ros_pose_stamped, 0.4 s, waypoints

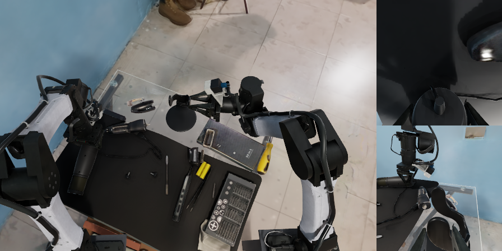R 430 -8 120, 15 99 -7, 99 -15 -1, 28. L 331 333 33, -18 3 -98, -21 -98 1, 55. Camera 19 8 862, 41 0 -91, -3 -100 -1
right_pose: {position: {x: 0.4301, y: -0.0083, z: 0.1196}, orientation: {x: -0.558, y: -0.475, z: -0.512, w: 0.448}}
right_gripper: {position: 0.0278}
left_pose: {position: {x: 0.3309, y: 0.3329, z: 0.0334}, orientation: {x: -0.990, y: 0.106, z: 0.089, w: 0.004}}
left_gripper: {position: 0.0546}

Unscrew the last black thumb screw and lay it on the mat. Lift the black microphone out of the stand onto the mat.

right_pose: {position: {x: 0.4262, y: -0.0085, z: 0.1155}, orientation: {x: -0.560, y: -0.475, z: -0.505, w: 0.453}}
right_gripper: {position: 0.0601}
left_pose: {position: {x: 0.3310, y: 0.3332, z: 0.0332}, orientation: {x: -0.990, y: 0.105, z: 0.089, w: 0.004}}
left_gripper: {position: 0.0798}
